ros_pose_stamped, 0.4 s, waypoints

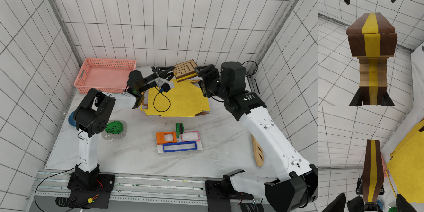R 364 -139 335, 81 44 -40, -23 -38 -90, 66. L 449 -40 276, 41 -88 24, -22 -35 -91, 28. Camera -145 0 856, 56 3 -83, 5 -100 1
right_pose: {position: {x: 0.3639, y: -0.1390, z: 0.3348}, orientation: {x: -0.761, y: 0.345, z: -0.332, w: 0.438}}
right_gripper: {position: 0.0656}
left_pose: {position: {x: 0.4490, y: -0.0397, z: 0.2762}, orientation: {x: -0.237, y: 0.570, z: -0.786, w: 0.032}}
left_gripper: {position: 0.0280}

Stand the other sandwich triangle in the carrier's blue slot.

right_pose: {position: {x: 0.3873, y: -0.1277, z: 0.3348}, orientation: {x: -0.751, y: 0.344, z: -0.346, w: 0.445}}
right_gripper: {position: 0.0650}
left_pose: {position: {x: 0.4489, y: -0.0377, z: 0.2851}, orientation: {x: -0.237, y: 0.561, z: -0.792, w: 0.039}}
left_gripper: {position: 0.0000}
